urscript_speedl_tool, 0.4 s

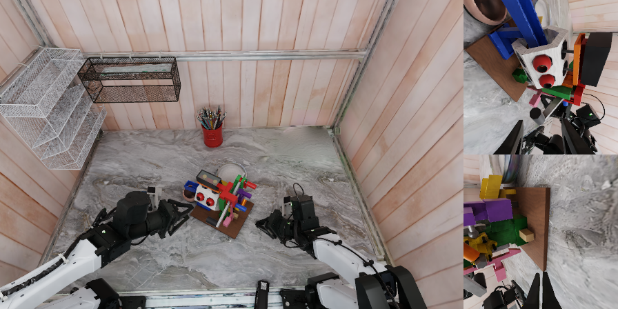R 91 798 347, -71 59 39, 52 81 -27, 1. L -141 698 341, 71 49 51, 41 -87 28, 39. Camera 858, 0 77 63, 100 1 0

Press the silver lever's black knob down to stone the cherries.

speedl(in_tool([0.000, 0.000, 0.000, 0.00, 0.00, 0.00]), a=5) # right
rq_move(251) # right
speedl(in_tool([-0.038, -0.017, 0.044, -0.09, -0.12, -0.24]), a=5) # left
rq_move(160) # left
